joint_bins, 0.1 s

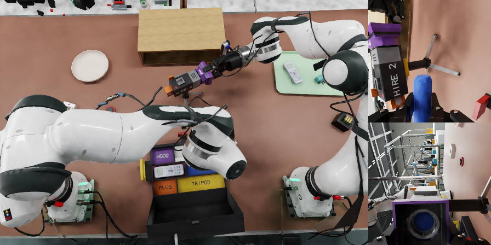R joints 4 45 15 -101 75 93 -54, 466 -81 192, -44 90 -1, 1 0 -100, 69. L joints -72 27 -14 -103 55 102 -37, 262 -31 206, 71 26 -65, -64 -15 -75, 26. Camera -57 17 1048, 33 0 -94, -2 -100 0

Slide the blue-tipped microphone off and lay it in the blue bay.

128 128 128 128 128 128 128 79 130 129 126 128 122 133 131 1
